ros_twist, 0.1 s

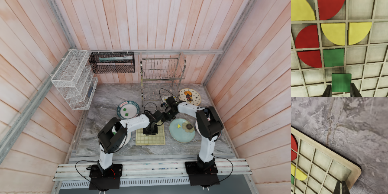R 334 -92 19, -2 45 -89, 31 -85 -43, 2. L 224 7 32, 1 -13 -99, -2 -99 13, 23. Camera -107 68 892, 62 -3 -78, -3 -100 1

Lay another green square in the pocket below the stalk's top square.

right_twist: {linear: {x: 0.000, y: 0.000, z: 0.000}, angular: {x: 0.00, y: -0.05, z: 0.00}}
right_gripper: {position: 0.001}
left_twist: {linear: {x: 0.000, y: 0.000, z: 0.000}, angular: {x: 0.00, y: 0.00, z: 0.00}}
left_gripper: {position: 0.013}
